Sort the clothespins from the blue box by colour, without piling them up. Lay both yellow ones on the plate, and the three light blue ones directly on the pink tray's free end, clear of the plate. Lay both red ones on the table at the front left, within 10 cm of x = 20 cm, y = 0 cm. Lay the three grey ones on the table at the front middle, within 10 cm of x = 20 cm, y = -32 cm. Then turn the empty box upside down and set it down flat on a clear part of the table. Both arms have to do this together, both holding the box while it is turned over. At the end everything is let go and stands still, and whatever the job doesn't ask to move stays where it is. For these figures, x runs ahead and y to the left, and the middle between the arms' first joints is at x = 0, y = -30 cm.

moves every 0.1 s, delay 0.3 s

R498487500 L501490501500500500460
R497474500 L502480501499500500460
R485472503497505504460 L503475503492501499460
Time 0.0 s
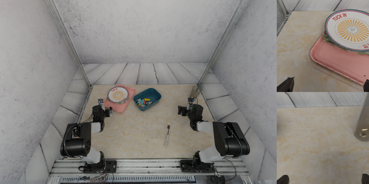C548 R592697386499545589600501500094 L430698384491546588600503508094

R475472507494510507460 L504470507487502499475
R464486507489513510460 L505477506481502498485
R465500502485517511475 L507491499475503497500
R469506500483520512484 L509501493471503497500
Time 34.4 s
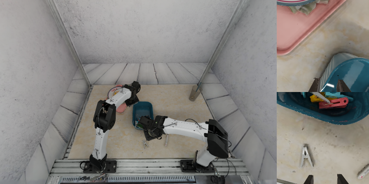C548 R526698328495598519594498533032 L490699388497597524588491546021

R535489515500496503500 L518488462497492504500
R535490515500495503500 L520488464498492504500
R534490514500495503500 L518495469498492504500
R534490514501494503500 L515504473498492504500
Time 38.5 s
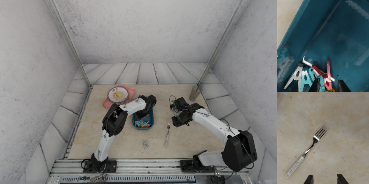C548 R566694346492598518593501536032 L504710369488598517582500557021

L501527505
L500528504
L500524503
L499521502
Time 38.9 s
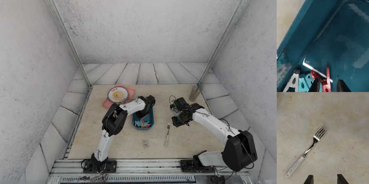C548 R566694346492598518593501536032 L504713371489598518582499557021

L498517501
L498514500
L498513500
L498513499
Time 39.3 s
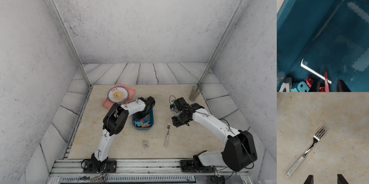C548 R566694346492598518593501536032 L504716371490598518582498558021

L498513499498500501479
L498513500498500501479
L499511500498500501494
L499511499
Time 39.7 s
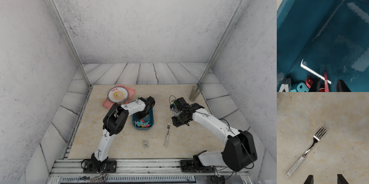C548 R566693346492598518593501536032 L504717371490598518582498558007

L499511499
L499510499
L499498498
L500485496
L502472495
L503459494
L505449495
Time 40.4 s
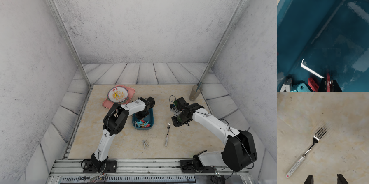C548 R566693346492598518593501536032 L504716371489598517582500557003

L506444493
L505443490
L504441489
L503452489
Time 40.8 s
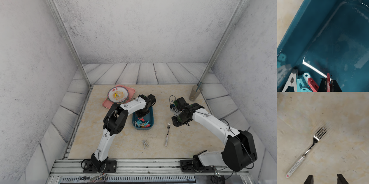C548 R566693346492598518593501536032 L504709372487598516582501557003

L502463490
L501473491
L502475493503499497498
L504477497504500496498
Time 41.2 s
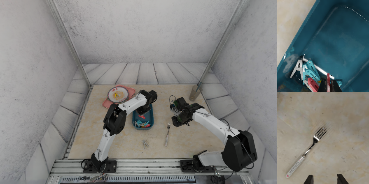C548 R566693346492598518593501536032 L505700370486598514582504557003

L505482500504500496498
L503491502502500498498
L502501501
L500505500
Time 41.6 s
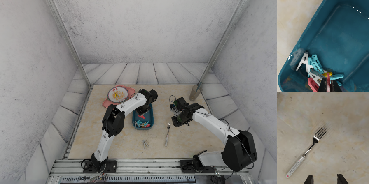C548 R566693346492598518593501536032 L505693369489598517582500557003

L500506500
L500506500
L500506500
L500506500
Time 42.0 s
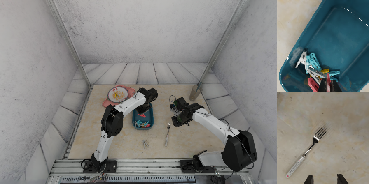C548 R566693346492598518593501536032 L505693369489598517582499558003

L500506500
L500505500
L500505500
L500505500
L500504500
L500502500
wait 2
L489501493500498500498
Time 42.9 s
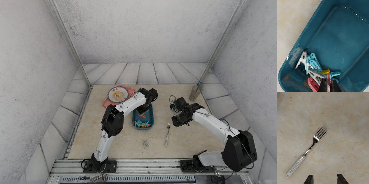C548 R566693346492598518593501536032 L505693369489598517582500558003

L478502486500496500498
L468498480500493499498
L468485482504492496498
L467478486507490494498
L466481487507490495498
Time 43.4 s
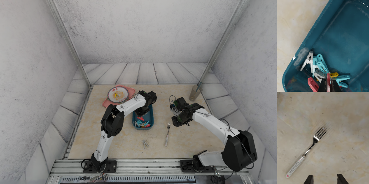C548 R566693346492598518593501536032 L499700362483598511581507559003

L466486485506490496498
L466490485505490497498
L465490484505490497498
L464490484505490497498
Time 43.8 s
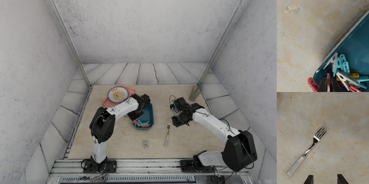C548 R566693346492598518593501536032 L489697356485598512576504565003

L464489484505490497498
L464490483505490498498
L464491483504490498498
L464493482504490499498
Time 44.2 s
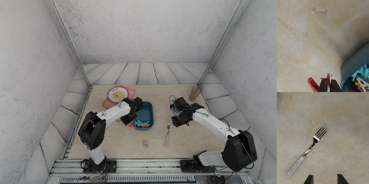C548 R566693346492598518593501536032 L476697348484598511570503572003

L463493482504490499498
L463494481504490499498
L462494481504490499498
L462494480503491500498
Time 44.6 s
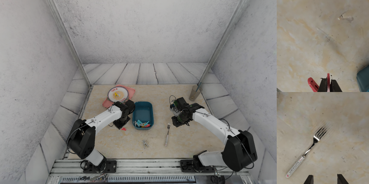C548 R566693346492598518593501536032 L466697342484598510564502577003

L462498480502491500498
L463502478502492501498
L466513479501494501498
L471520482501496501498
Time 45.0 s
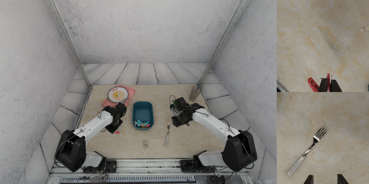C548 R566693346492598518593501536032 L455696336484598511555499584003

L481528491
L489533499504500500498
L496534506505501500498
L498534510506501499498
